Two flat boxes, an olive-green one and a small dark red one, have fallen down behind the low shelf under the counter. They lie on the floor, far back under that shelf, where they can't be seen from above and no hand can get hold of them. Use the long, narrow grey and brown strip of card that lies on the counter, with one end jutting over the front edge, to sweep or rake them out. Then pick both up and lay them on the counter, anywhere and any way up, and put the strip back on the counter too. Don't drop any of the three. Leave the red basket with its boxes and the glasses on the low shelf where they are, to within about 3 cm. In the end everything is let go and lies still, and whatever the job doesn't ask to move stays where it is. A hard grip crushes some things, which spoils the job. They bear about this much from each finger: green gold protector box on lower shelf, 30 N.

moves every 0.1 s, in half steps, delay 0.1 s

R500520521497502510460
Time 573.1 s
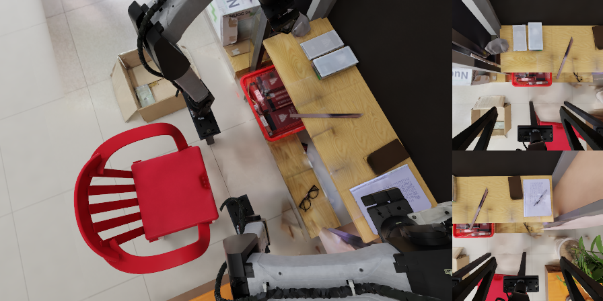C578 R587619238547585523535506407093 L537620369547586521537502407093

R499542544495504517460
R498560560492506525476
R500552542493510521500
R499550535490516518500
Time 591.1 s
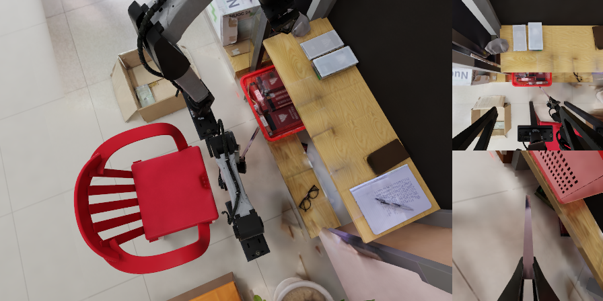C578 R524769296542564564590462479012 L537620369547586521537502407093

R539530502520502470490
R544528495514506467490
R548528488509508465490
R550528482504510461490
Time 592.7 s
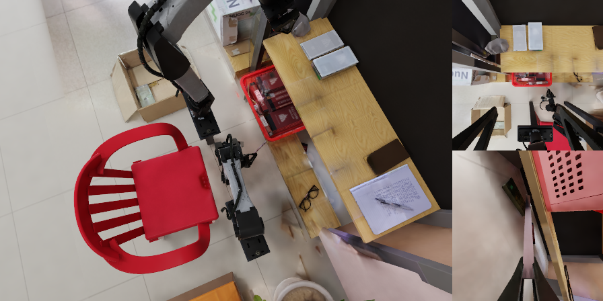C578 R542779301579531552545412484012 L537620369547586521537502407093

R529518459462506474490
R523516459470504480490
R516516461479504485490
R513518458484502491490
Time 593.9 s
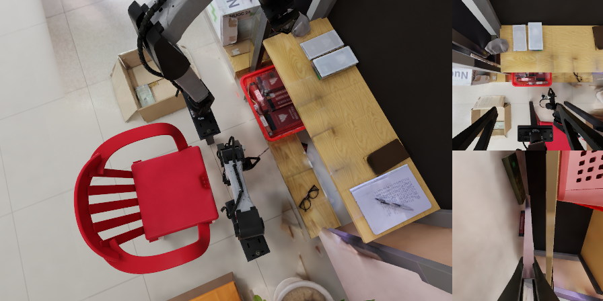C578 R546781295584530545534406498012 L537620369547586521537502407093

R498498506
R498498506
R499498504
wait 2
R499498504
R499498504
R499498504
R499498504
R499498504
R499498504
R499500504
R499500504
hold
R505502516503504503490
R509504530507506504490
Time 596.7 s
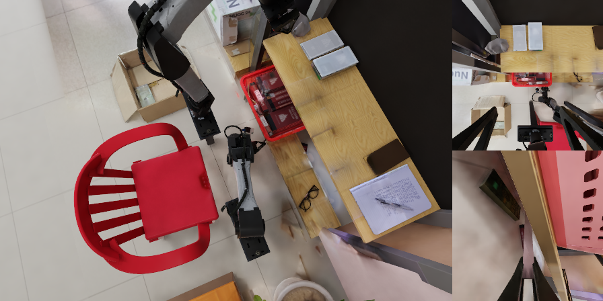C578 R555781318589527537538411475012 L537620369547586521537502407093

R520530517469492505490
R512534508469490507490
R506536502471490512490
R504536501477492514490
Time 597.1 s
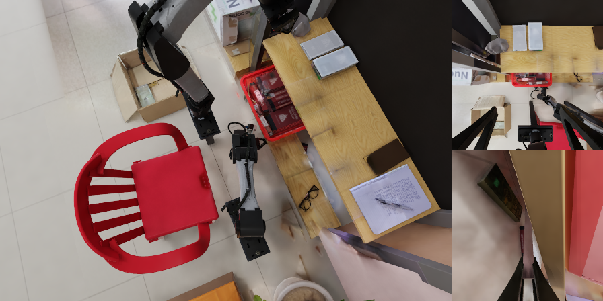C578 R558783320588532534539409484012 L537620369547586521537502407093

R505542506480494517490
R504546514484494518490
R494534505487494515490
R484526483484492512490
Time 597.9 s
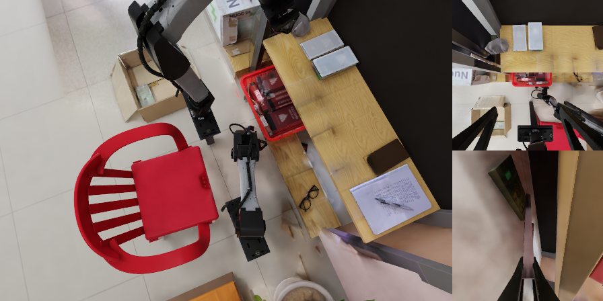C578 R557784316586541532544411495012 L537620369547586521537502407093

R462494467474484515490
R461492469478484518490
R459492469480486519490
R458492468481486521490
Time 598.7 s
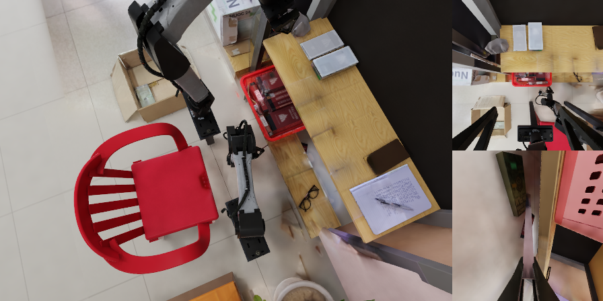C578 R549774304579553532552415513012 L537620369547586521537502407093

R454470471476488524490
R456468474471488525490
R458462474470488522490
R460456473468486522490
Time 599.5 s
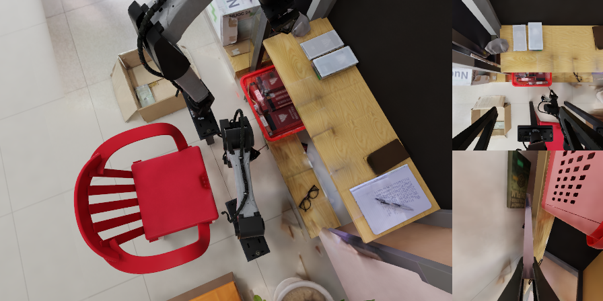C578 R542761299570566528560425529012 L537620369547586521537502407093

R488510490487496507490
R488510490487496507490
R488510490489496507490
R490510491489496507490
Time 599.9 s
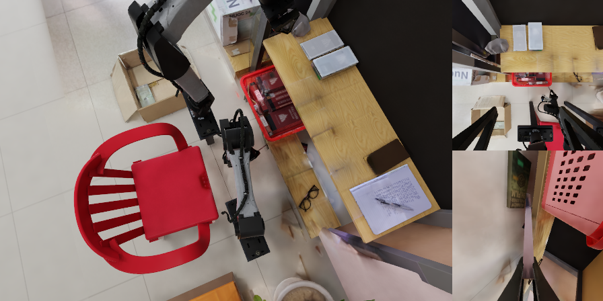C578 R542761299570567527560425530012 L537620369547586521537502407093

R492510491492496506490
R492510491494496506490
R494512492494498505490
R493510496496498505490
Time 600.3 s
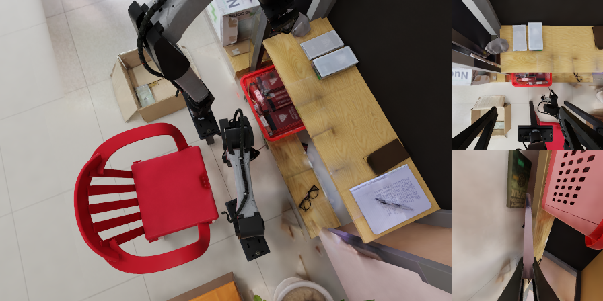C578 R541761299569567526560426531012 L537620369547586521537502407093

R493510496496498505490
R494510492494498505490
R494510494496498505490
R495510494496498505490
R495508494496498505490
R495508496
R495508496
R495508496
R495508496
R495508496
R497508497
R497506497
R497506497
R500512513499498502490
R504518526501498498490
R500528542
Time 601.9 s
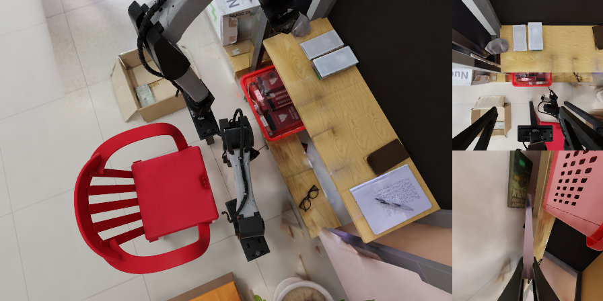C578 R541761300568568526560427532012 L537620369547586521537502407093

R499534552504500493490
R499508525501502496490
R497488497499502504490
R493466483487496509490
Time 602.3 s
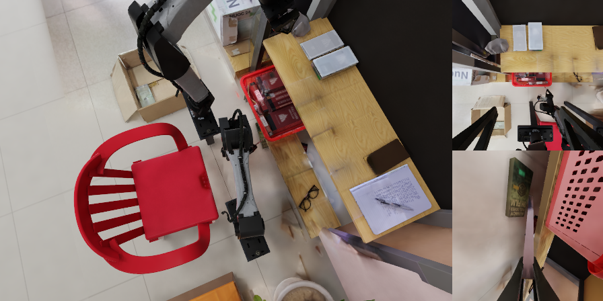C578 R539765307566570529562428533013 L537620369547586521537502407093

R485450489477490514490
R476452488476486511490
R469462484479486508490
R462476474484488503490
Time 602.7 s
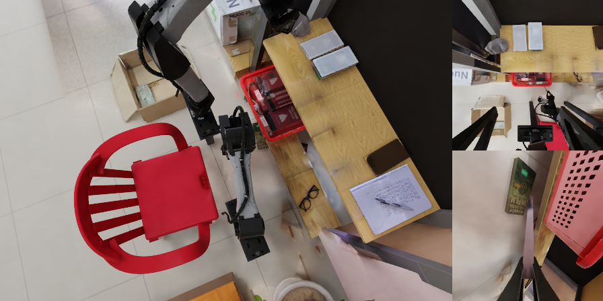C578 R535758306557578525566438543013 L537620369547586521537502407093

R455482469489488501490
R449484468492490500490
R450484466494492500490
R453486469494494500490
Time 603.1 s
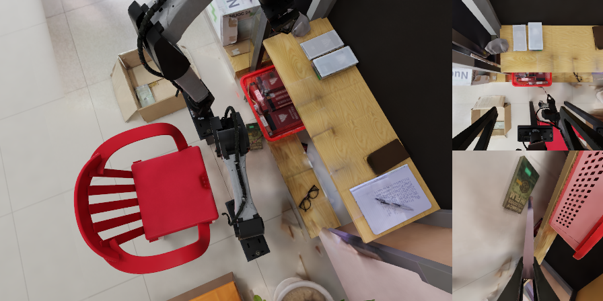C578 R526755303553580526563442552013 L537620369547586521537502407093

R461486471494496500490
R473488479496498499490
R479490481498498499490
R483490482498498499490
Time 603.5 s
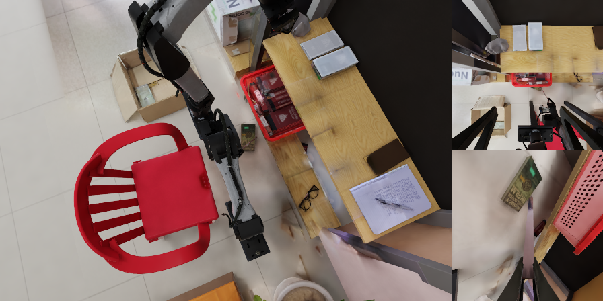C578 R520754299551582526561444556013 L537620369547586521537502407093

R482490484498498499490
R485492487
R488492490498498499490
R488492490
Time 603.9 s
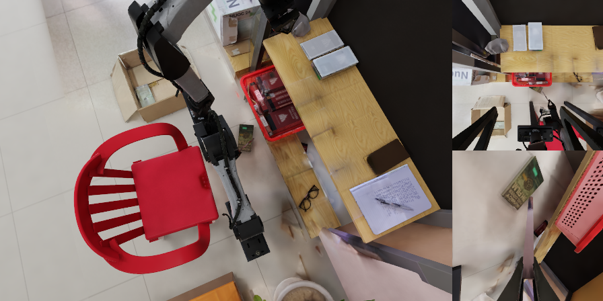C578 R517753298550583526560445558013 L537620369547586521537502407093

R486490490500496500490
R486490491
R490492493
R496494499
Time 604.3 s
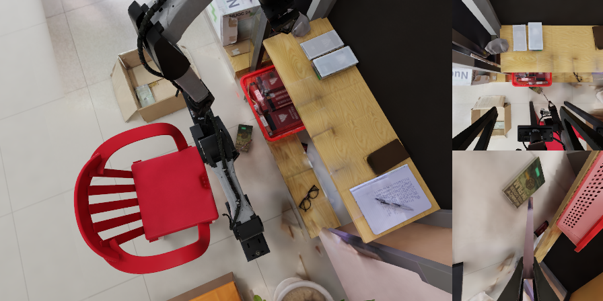C578 R515753296549583526559446560013 L537620369547586521537502407093

R499494502
R499494502
R499494502
R499494502
R499494502
R501494504
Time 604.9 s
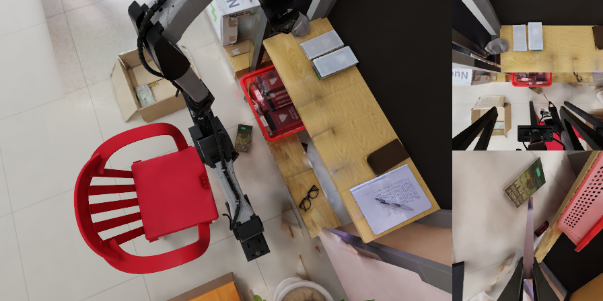C578 R515753295549583526559447561013 L537620369547586521537502407093

R503494505
R503496505
R503496505
R505496506
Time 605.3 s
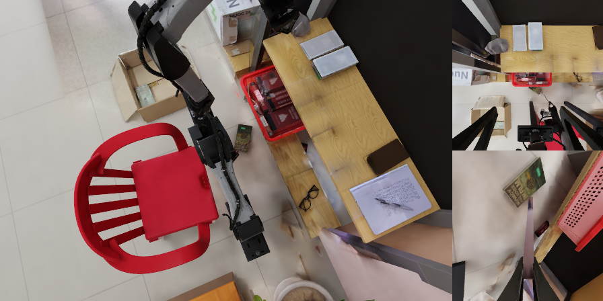C578 R514753295549584526560447560013 L537620369547586521537502407093

R505496506
R503496505
R503496505
R503496505
R503496503
R503496503
R503496503
R503496505
R503496505
R503496505
R503496503
R503498503
R503498503
R511484493507502498490
R516468482511506497490
R523462474520512498490
R526462483530518497490
R533476494543528497490
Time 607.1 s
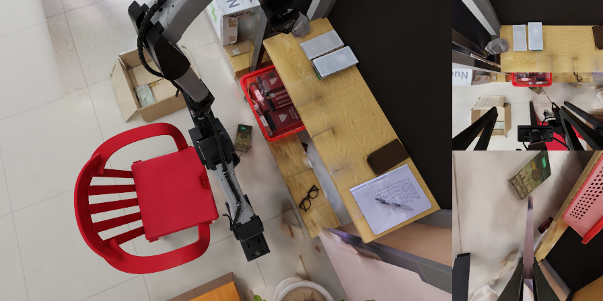C578 R517750285547585521562450560013 L537620369547586521537502407093

R536486505554536496490
R542496513562540496490
R551506510563544492490
R561516500559546491490
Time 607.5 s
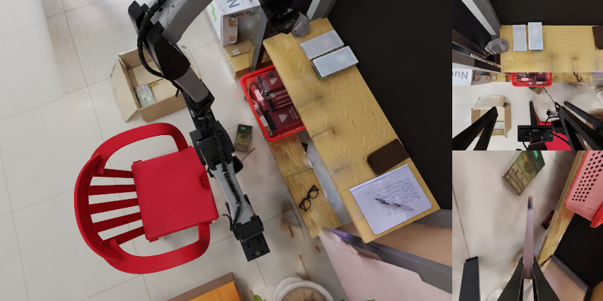C578 R519752282546584529573445541012 L537620369547586521537502407093

R566516495557548491490
R568514502560548489490
R568512511562548490490
R567514512562548490490
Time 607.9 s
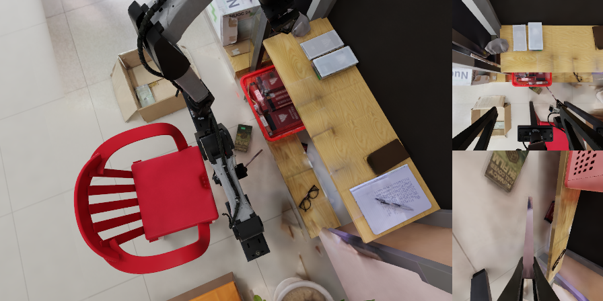C578 R526758277551580531580443517012 L537620369547586521537502407093

R569514515562548488490
R569516519563548486490
R573516523564546484490
R579518522562546477490
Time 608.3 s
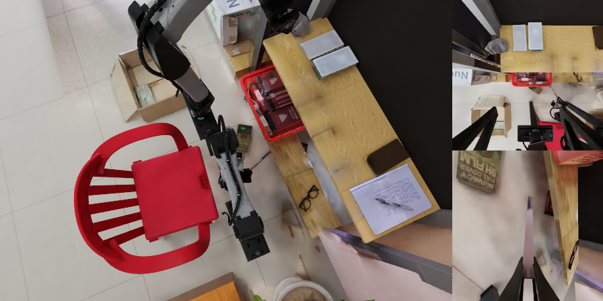C578 R533765276556576534582444489012 L537620369547586521537502407093

R581520521558546474490
R579514522550540467490
R575508521542534465490
R572500518529528461490
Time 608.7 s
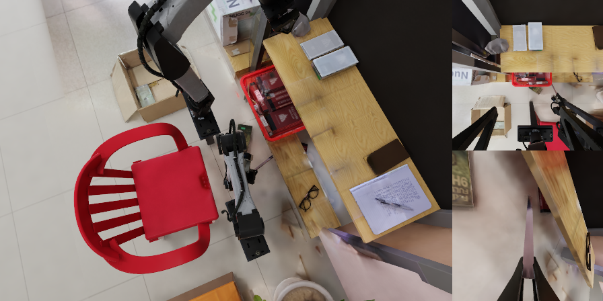C578 R540774278565567536576445466012 L537620369547586521537502407093

R571498514521526458490
R570494511512522454490
R568494504503520451490
R564490497493518450490
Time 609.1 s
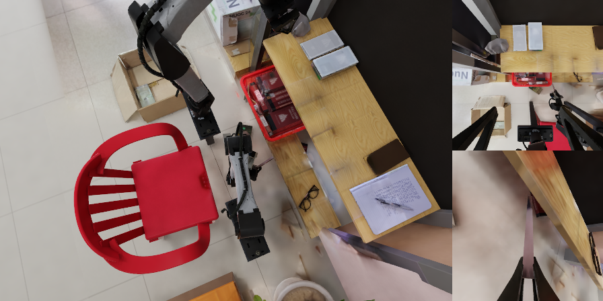C578 R546778284573559535568441457012 L537620369547586521537502407093

R563488492484516449490
R560486489478516449490
R559486487476516449490
R558486482472514449490
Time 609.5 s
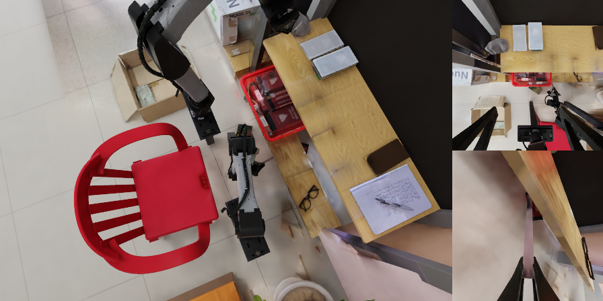C578 R552781289581552529559430460012 L537620369547586521537502407093

R557486480469514451490
R555484477467514452490
R553482479465514451490
R551480478462512453490
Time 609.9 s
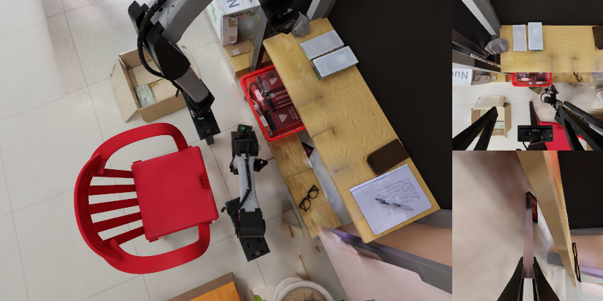C578 R557783291586546520550419471012 L537620369547586521537502407093

R550480480462512455490
R549480477459510458490
R548482479456510459490
R544492478454506467490
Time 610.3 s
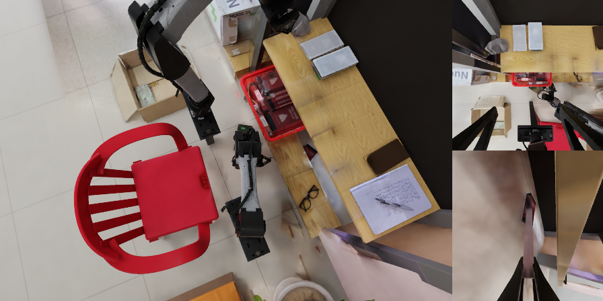C578 R561785295590542513543411485012 L537620369547586521537502407093

R543502478451504474490
R535510473460504481490
R528522469469506491490
R509514463480506498490
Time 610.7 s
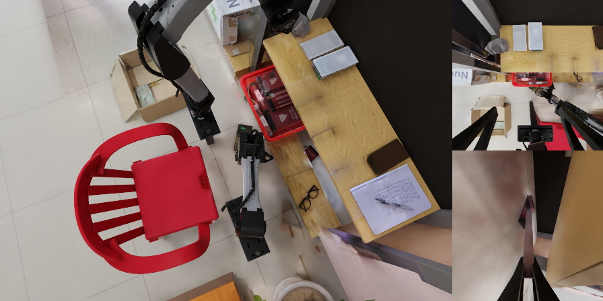C578 R566785298592538507539408497012 L537620369547586521537502407093

R493506456489506503490
R479496454493506508490
R471486464500506513490
R467480479507508517490
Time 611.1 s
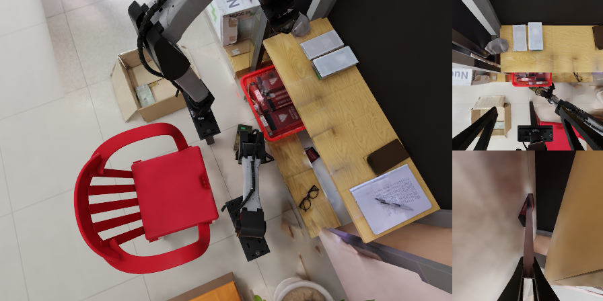C578 R564784294591541504541409499012 L537620369547586521537502407093

R463478491513510519490
R461478496513508519490
R456480499511506518490
R455478497507502517490
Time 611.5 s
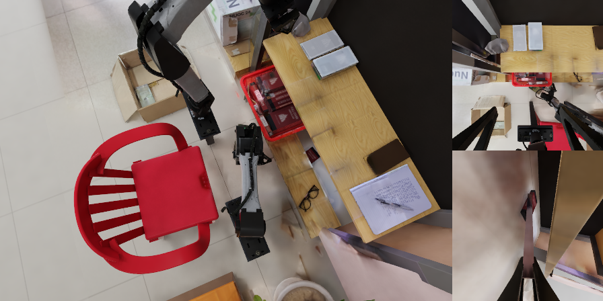C578 R559780293587549503549413494012 L537620369547586521537502407093

R455476497505498516490
R454472498503496518490
R456470501501494517490
R457464503500492519490
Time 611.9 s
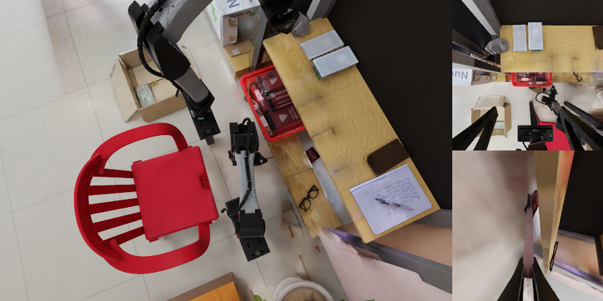C578 R552774291583556505556417497012 L537620369547586521537502407093

R459462504500490521490
R460456513497490522490
R461454519497488522490
R463450524492484519490
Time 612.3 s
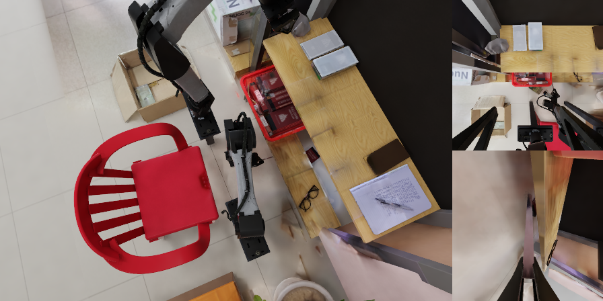C578 R546767289575565505565424503012 L537620369547586521537502407093

R463444526489482515490
R475460526491486508490
R487476521497490501490
R500490515499494496490
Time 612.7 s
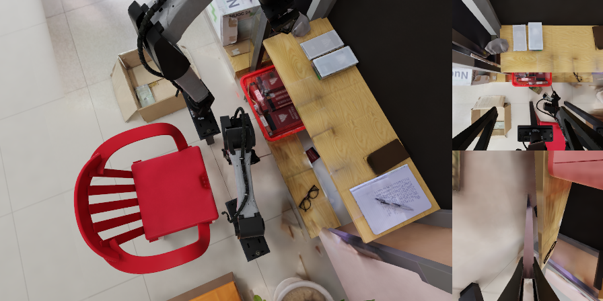C578 R541761291568573506572432511012 L537620369547586521537502407093

R505494510502496494490
R505492512502496494490
R505492510502496494490
R505494510502498494490
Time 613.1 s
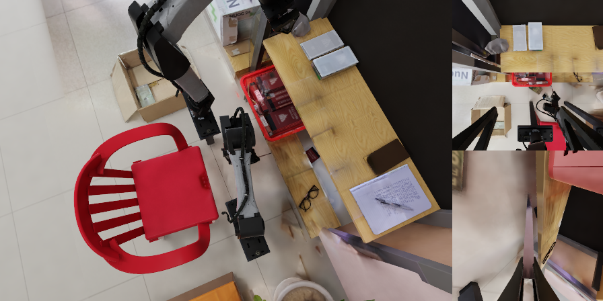C578 R541761291568573506572432512012 L537620369547586521537502407093

R505494510504498495490
R503496509
R503496509506500495490
R503496509506500495490
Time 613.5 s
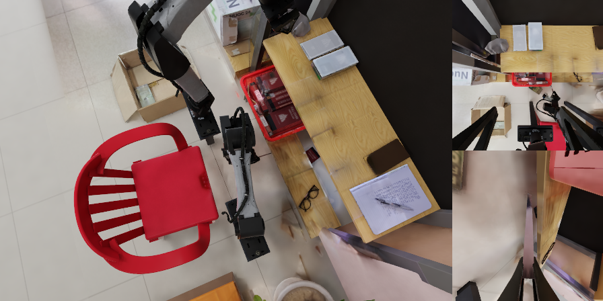C578 R541761291569573506572431514012 L537620369547586521537502407093

R503496509505500497490
R502496507
R503496503
R504496501
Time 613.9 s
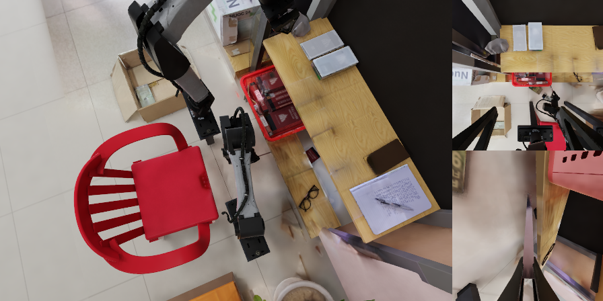C578 R541761292568573507572431513012 L537620369547586521537502407093

R504496501
R504496501
R504496501
R504496499
R504496499
R503496499
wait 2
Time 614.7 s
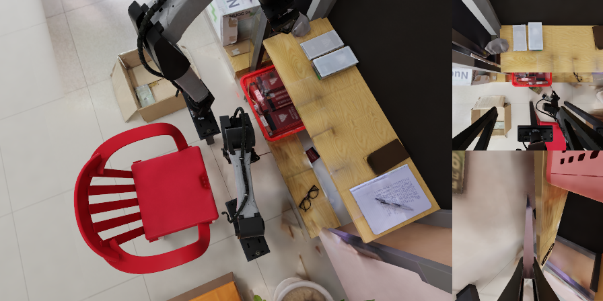C578 R541761292569572508571431513012 L537620369547586521537502407093

hold
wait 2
R504498474497504495490
R505496449495508490490
R508496427493514487490
